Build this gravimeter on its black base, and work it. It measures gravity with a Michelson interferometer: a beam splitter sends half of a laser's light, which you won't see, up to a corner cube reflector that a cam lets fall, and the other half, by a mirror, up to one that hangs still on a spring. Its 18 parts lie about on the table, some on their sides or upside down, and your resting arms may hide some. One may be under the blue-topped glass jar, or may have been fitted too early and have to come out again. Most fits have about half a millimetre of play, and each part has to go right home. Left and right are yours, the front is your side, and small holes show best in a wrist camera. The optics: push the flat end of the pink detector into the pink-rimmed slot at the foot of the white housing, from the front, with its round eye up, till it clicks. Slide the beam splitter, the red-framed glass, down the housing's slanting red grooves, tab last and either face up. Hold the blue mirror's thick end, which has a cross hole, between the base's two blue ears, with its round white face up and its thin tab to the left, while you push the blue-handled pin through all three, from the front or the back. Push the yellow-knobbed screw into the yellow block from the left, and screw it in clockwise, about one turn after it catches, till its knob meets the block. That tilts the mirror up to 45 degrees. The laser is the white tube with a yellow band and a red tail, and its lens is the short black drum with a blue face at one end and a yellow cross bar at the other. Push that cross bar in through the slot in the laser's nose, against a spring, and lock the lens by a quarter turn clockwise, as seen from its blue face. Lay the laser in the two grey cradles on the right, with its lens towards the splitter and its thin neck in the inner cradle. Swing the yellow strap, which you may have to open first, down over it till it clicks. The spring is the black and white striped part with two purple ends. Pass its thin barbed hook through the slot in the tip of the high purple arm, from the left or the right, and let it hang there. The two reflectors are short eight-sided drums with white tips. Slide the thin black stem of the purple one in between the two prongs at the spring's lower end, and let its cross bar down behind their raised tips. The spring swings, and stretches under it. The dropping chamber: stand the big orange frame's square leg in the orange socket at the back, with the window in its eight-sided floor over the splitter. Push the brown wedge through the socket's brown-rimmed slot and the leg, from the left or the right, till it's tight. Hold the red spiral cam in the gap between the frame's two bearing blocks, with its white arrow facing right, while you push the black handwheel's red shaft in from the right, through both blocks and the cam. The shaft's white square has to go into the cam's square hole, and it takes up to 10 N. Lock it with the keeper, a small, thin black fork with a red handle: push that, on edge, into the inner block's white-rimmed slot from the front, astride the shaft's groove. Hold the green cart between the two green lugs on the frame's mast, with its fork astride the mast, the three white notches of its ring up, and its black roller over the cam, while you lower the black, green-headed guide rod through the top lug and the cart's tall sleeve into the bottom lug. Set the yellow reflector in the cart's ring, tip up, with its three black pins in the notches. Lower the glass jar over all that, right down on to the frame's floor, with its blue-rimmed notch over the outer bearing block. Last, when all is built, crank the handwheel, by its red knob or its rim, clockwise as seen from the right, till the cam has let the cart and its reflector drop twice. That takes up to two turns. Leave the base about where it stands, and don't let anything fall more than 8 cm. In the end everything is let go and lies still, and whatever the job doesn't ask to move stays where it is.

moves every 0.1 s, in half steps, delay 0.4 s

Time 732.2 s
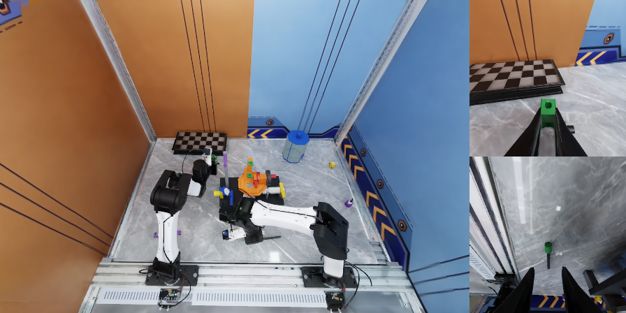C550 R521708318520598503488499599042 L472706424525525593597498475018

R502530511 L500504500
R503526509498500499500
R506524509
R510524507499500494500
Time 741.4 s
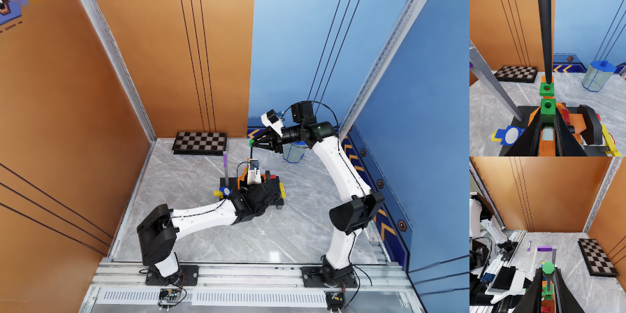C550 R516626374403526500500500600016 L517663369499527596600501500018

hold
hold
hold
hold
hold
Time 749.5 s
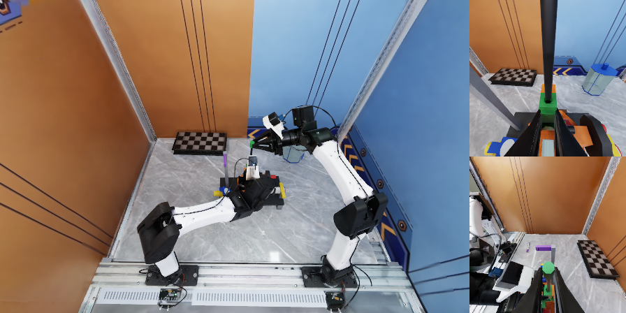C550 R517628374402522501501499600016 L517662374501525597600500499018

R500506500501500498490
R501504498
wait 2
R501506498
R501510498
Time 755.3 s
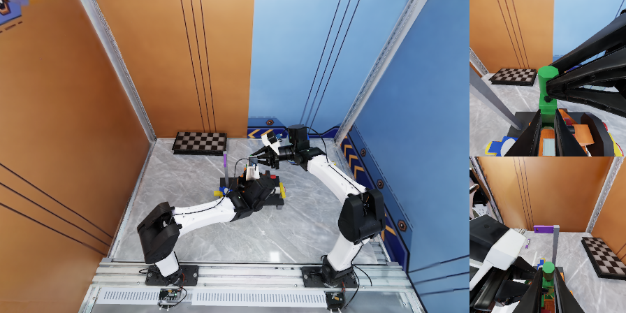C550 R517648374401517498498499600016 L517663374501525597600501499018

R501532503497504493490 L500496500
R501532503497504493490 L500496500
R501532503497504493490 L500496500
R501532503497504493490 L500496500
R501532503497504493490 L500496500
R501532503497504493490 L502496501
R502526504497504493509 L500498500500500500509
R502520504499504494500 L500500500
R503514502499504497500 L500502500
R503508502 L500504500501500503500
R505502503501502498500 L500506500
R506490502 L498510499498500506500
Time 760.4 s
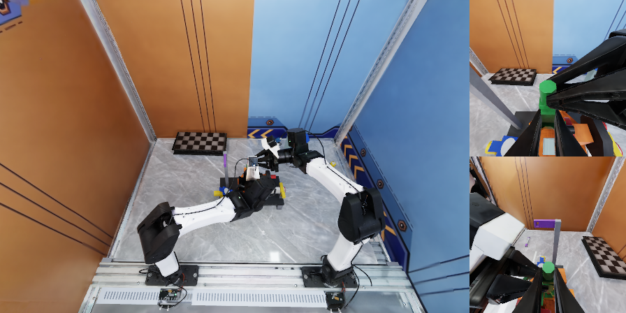C550 R517652373401517498497498600016 L517663373501525597600501499018

L499498502501500498513
L499500502501500498507
hold
hold
L498504499
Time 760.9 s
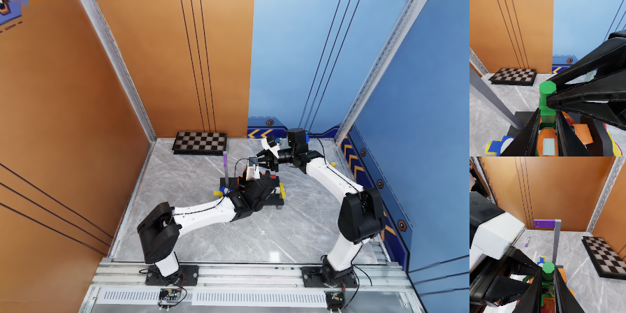C550 R517652373401517498497498600016 L517663373501525597600501499027

R500492500502500501514 L498506499
R499484497505500503510 L498506499
R501478496507498504500 L498500477
R500474493508498506500 L500496457
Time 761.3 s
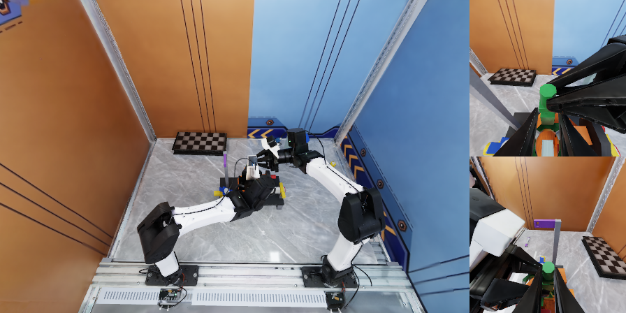C550 R517652373401517498497498600016 L517662374501524597600500499030

R500474493507498504500 L494500438492500509500
R500474493507498504500 L484506427485500514500
R521472495507498504500 L468504430474498521500
R540470498507498504500 L455496438467496524500
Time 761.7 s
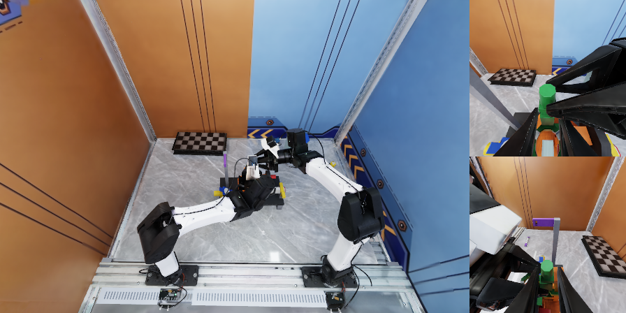C550 R517653374401517498498498600026 L517662373501524597600500499030

R558468496505498503500 L434468441462496513500
R571464495 L414452437456496504500
R572474500496506499500 L389452435451496494500
R567488504486514495500 L377462436450494488500
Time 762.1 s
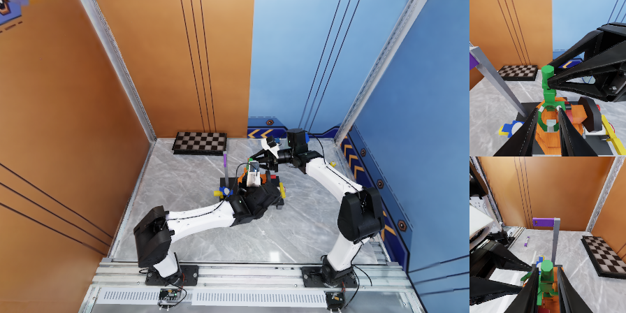C550 R517653374401517498498497600026 L516662365500531595600506498030

R575508514477526492500 L362494440450488485506
R586520527475536488500 L362514443448486484506
R596530536474544485500 L371536444447482481500
R603532540473550482500 L379546443448480477500
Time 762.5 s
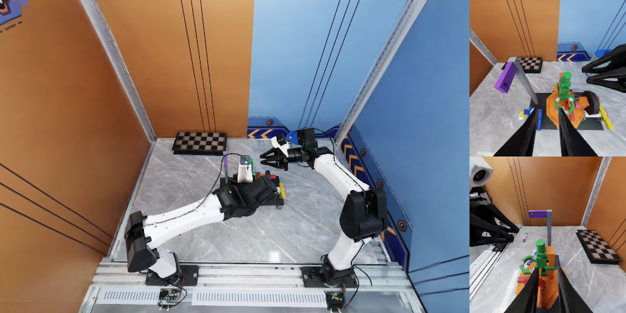C550 R528654377402520504504501600026 L505651358500547588600503499030

R603528540475550480522 L388562444449474475500
R605526542477552480522 L395576444449470475500
R607526541477552480512 L406586446452466475500
R610532541477552480500 L415590450453462473500
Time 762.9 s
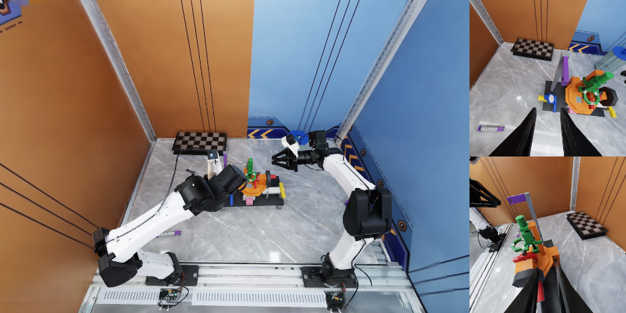C550 R543663382407530518524516596026 L483648353498563577599491510035

R613532540478552478500 L422594455457458471500
R615536541478554478500 L429592459458454469500
R617536541480554479500 L434596462461452469500
R619532542482554480500 L440594467464450468500
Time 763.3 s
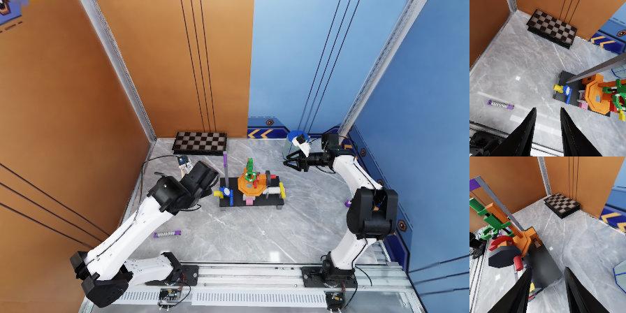C550 R560672389419546536551525582048 L465656348495578563593481531035

R623528542483554479500 L445596468468446469500
R626522542486556478500 L450594471470444470500
R630514544490556476500 L450592471472442469500
R632510543490556476500 L450590471474440470500
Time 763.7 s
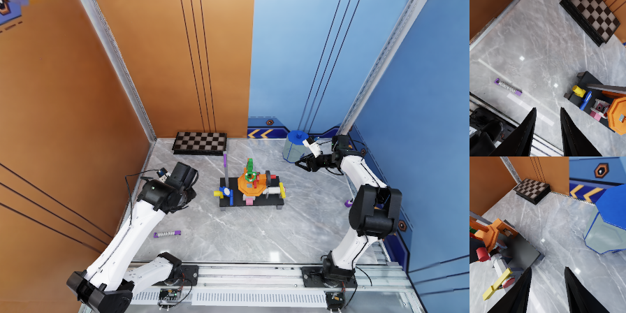C550 R578682394437562548574528561048 L450670344490589545577478560035

R635508547492556476500 L451592465473440472500
R636510546492556476500 L454594461473440472500
R635512543493556474500 L458590455472440474500
R637510544496556473500 L463586451474442475500
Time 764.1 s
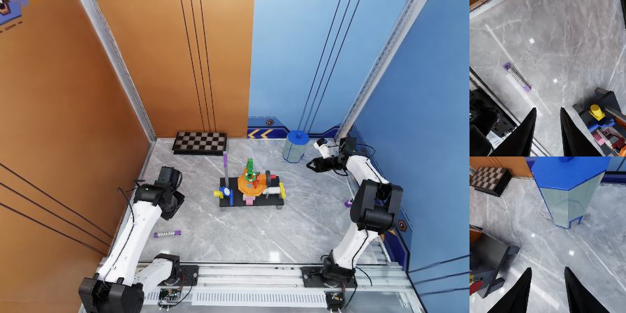C550 R597693398459576551590525535048 L438684340490595529550480584035

R629508548498552474500 L474574449474450478500
R621506553501548477500 L482566444476456479500
R600502555506538480500 L496542459481472485500
R580498554508530484500 L507524471486486488500
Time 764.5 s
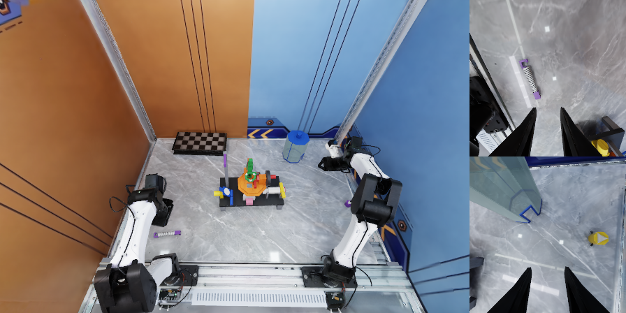C550 R616702402483585550599514508048 L427698335493599514517487598035

R552482545512520489500 L515512481490494491500
R534464540517512492500 L515510481490496491500
R522452532518508495500 L516510480490496491500
R519448532519506496500 L515510478490496491500
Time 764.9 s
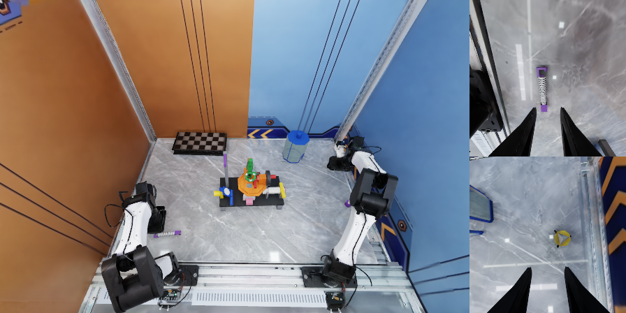C550 R632711406503590544599503488048 L422706330497600506495494600035

R518448534519506496500 L513508480490498493500
R515450532519504496500 L511506481492498494500
R514456529517504497500 L507504486493500496500
R509466518513502499500 L506502492
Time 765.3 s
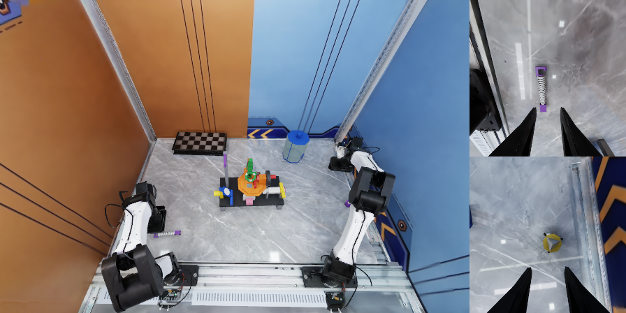C550 R635714408507591541599500483048 L422706330499600506494494600035

R505474511508502498500
R501482506
R499486502
R497486501
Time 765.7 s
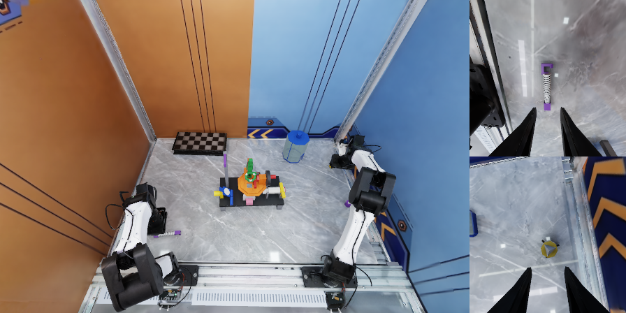C550 R637710411509588546598500481048 L423707328501600502493498600035

R497488501
R497488501
R497490501
R497492501
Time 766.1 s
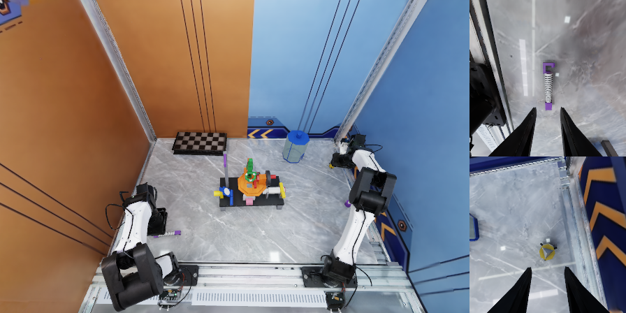C550 R638709412510588547598500480048 L424707328502600501493499600035

hold
hold
R498504499
hold
hold
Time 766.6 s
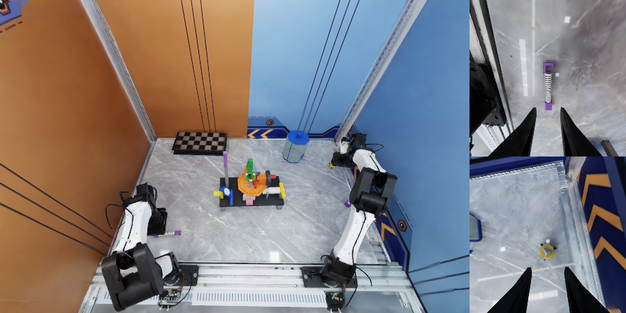C550 R638708412510587548598500480048 L424707328502600501493499600035

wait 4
R492508502507514497500
R485512504513530495500
R486516503520546492500
R487510513527554489500
R497504519531558487500
R507500519532564485500
R515500520532560485508
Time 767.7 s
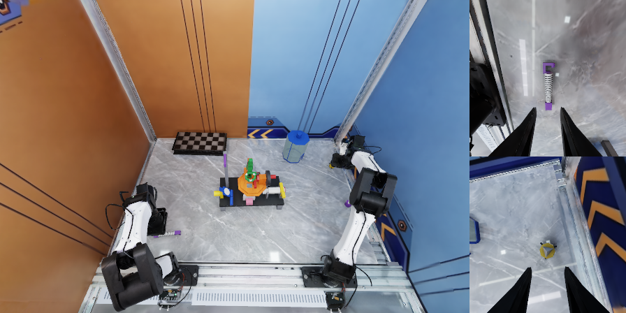C550 R636710411514586549596500473048 L424707328502600501493499600035

R520504521529554486508
R530510520522540488505
R538524519513528492500
R537542513503518495500
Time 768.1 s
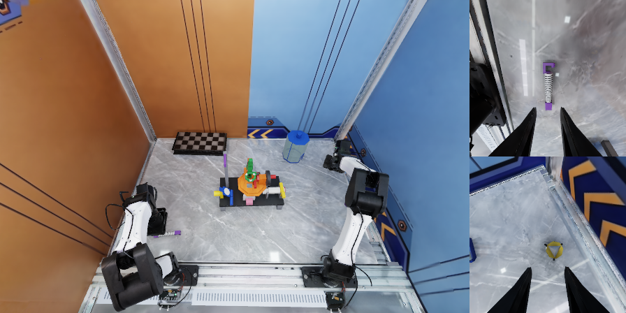C550 R632713412530580552587499451049 L424707328502600501493499600035

R530556513498512499500
R525554512497508498500
R528546512497508498500
R525536510497508498500
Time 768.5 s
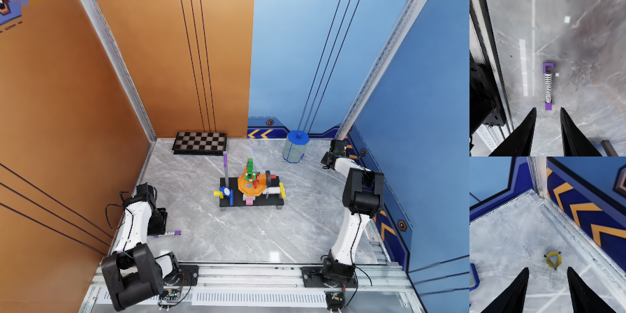C550 R634710416543571555578502438056 L424707328502600501493499600035

R521532505497506498500
R517532500497506498500
R516532498497506498500
R516534498497506498500
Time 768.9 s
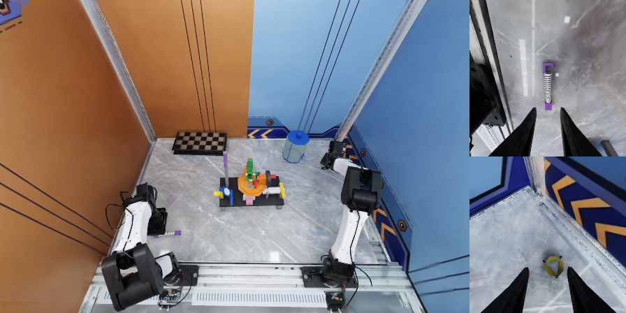C550 R636715418543572554577502437056 L424707328502600501493499600035

R515534496497506498500
R512530496496506499500
R509518497
R504504501
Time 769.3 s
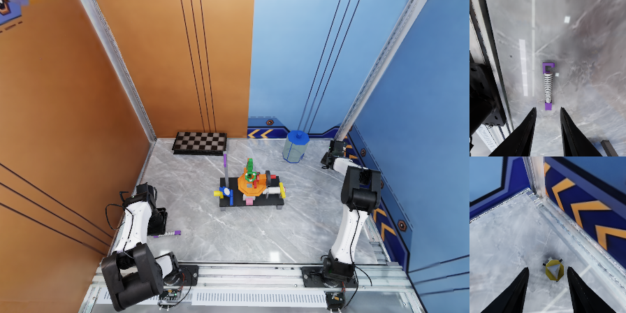C550 R637714419544571555577502436056 L424707328502600501493499600035

R502496501
R501496503
hold
hold
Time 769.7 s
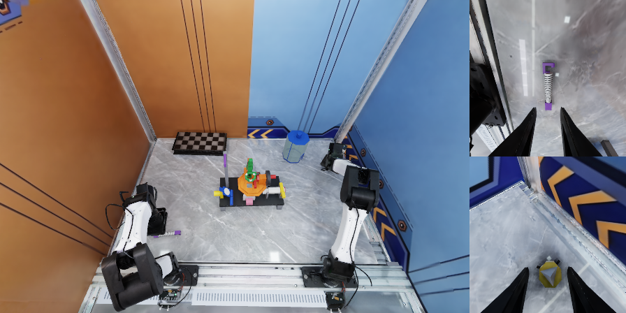C550 R638719418545572552576500434056 L424707328502600501493499600036

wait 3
R498500499500498500460
R498500499500498500460
R498500499500498500463
R498502499500498500474
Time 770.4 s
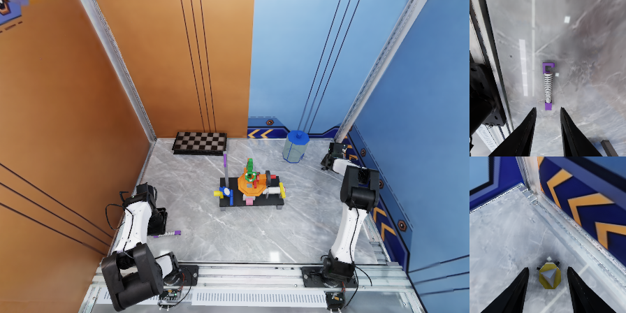C550 R638718418546572552575500434056 L424707328502600501493499600036

R498502499498498499474
R498502499500498500474
hold
hold
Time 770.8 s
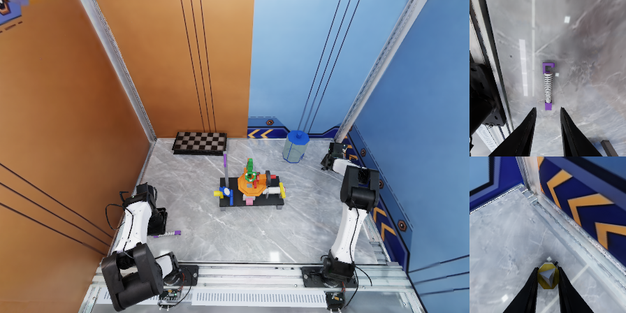C550 R639718418546572552575500434027 L424707328502600501493499600036

hold
R498502496
R498502496
hold
R498502496
R498502496
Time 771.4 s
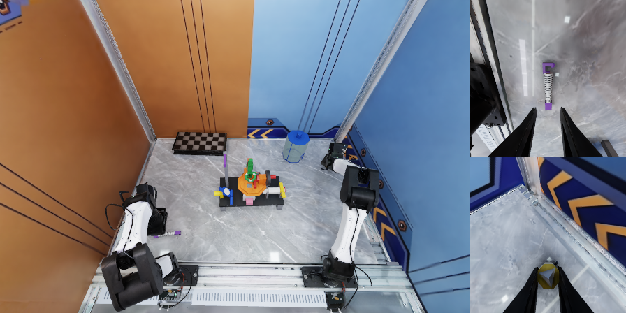C550 R639718419546572553575501434027 L424707328502600501493499600036

R498502496
R498502496
R498502496
R498502496
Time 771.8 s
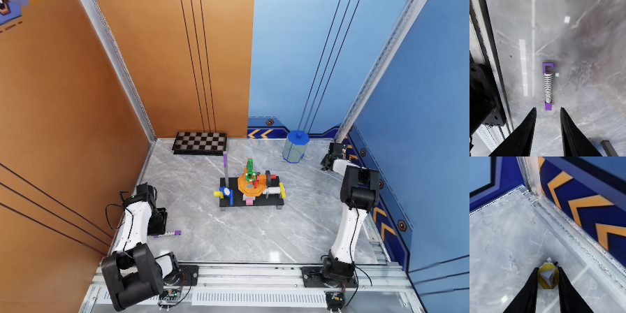C550 R639718419546571553575501434027 L424707328502600501493499600036

R498502496
R499502494
R499502494
R501502496
R499502497
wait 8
R499474497
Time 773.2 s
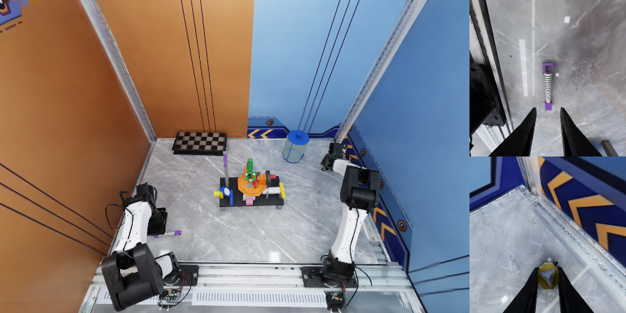C550 R639718419546571553576501434027 L424707328502600501493499600036

R501446498
R486426493499500502490
R475410495502498501490
R452390489509496501490
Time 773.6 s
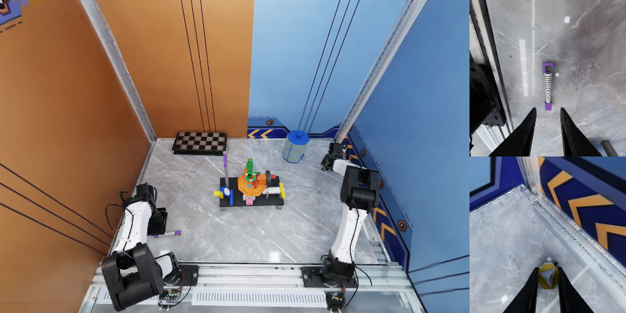C550 R639718418546571553576500434027 L424707328502600501493499600036

R435378485513496502490
R406372475517492504490
R389382461514490505490
R383394448511490505490
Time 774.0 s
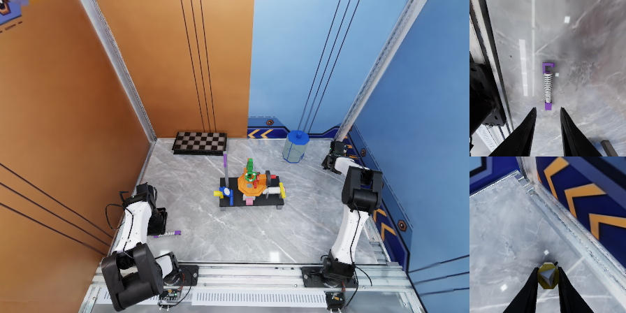C550 R636716412543578546576496435027 L424707328502600502493499600036

R387402443511490505490
R388408437511490502490
R391412433511490502490
R393416430510490499490
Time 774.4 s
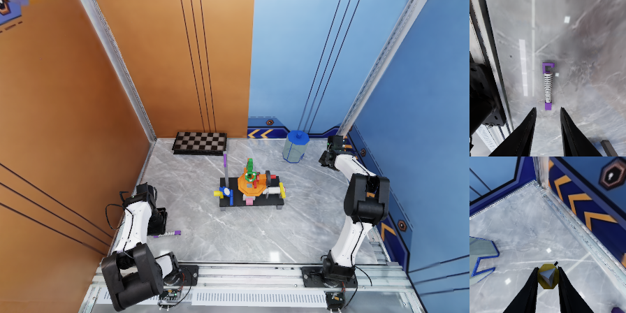C550 R622698405538578549579500439027 L424707328502600502493499600036

R398418426508490498490
R403422422508492496490
R405424419508492496490
R408426419509490494490
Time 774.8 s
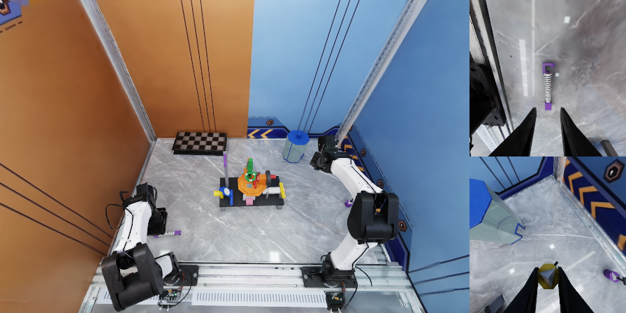C550 R602686393530579553585503447027 L424707328502600502493499600036

R412426419507490493490
R416418424511490491490
R414408430514492490490
R411396442520492492490
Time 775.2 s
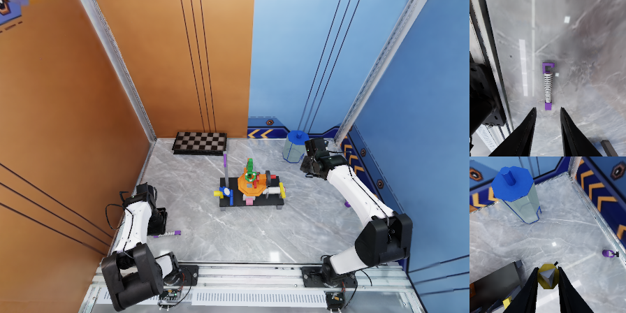C550 R583674379524580556590503457027 L424707328502600502493499600036

R408390450523492494490
R398396465523494494490
R385410481522496496490
R365442508519502496490
